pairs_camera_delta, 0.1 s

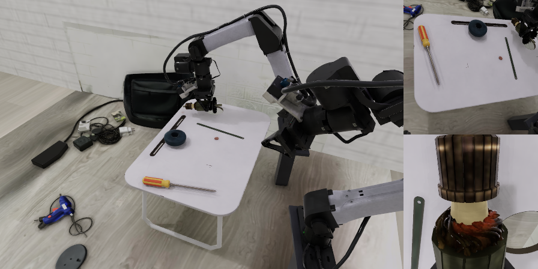R 23 -116 1161, 13 81 57, 21 -59 78, 43. L 167 -14 652, -57 12 81, 53 -71 47, 90. Camera 679, 0 -79 -61

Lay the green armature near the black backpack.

R: position x=+1 y=+1 z=+1 rotation rx=+0.0 ry=-0.1 rz=-0.2 grip=-43 | L: position x=+0 y=+0 z=+0 rotation rx=+0.0 ry=+0.0 rz=+0.1 grip=+1
